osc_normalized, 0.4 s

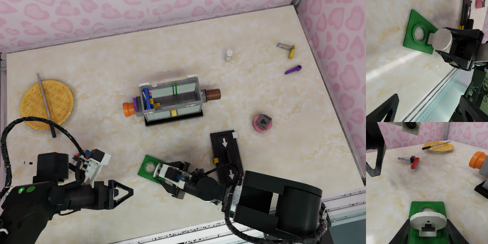R 221 57 44, 53 80 -27, 83 -55 0, 45. L 182 167 94, -8 -73 -68, -12 -67 73, 79. Camera 156 3 767, 27 -6 -96, -21 -98 0

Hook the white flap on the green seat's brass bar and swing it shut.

[0.017, 0.035, 0.004, -0.217, 0.149, 0.002, 0.28, 0.000, 0.000, 0.000, 0.000, 0.000, 0.000, -0.67]
